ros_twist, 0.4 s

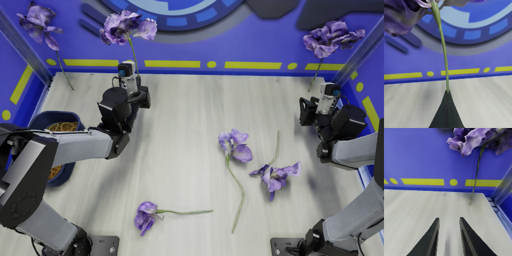R 450 -380 89, 96 10 -25, 9 -100 -3, 37. L 466 179 167, 99 -9 -13, -9 -100 1, 0. Camera -11 5 702, 50 1 -87, 1 -100 0

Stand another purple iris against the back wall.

right_twist: {linear: {x: -0.088, y: 0.088, z: 0.030}, angular: {x: -0.25, y: 0.20, z: 0.35}}
right_gripper: {position: 0.038}
left_twist: {linear: {x: 0.107, y: 0.020, z: -0.015}, angular: {x: 0.07, y: -0.18, z: -0.16}}
left_gripper: {position: 0.000}
